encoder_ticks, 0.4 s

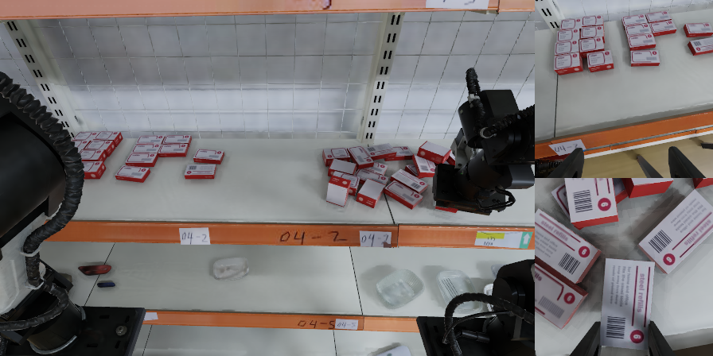R joints 2 67 27 -25 5 14, 245 -315 32, 42 -7 -90, -22 -97 -3, 36. L joints 73 56 38 -65 49 79, 165 415 137, 74 -14 -65, -17 -99 1, 68. Camera -178 -6 473, 74 5 -67, 4 -100 -3
2072,2806,2354,1762,2106,2210,36,2876,2682,2484,1312,2603,2947,68

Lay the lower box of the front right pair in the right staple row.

2075,2783,2382,1709,2114,2210,22,2876,2682,2484,1312,2603,2947,69
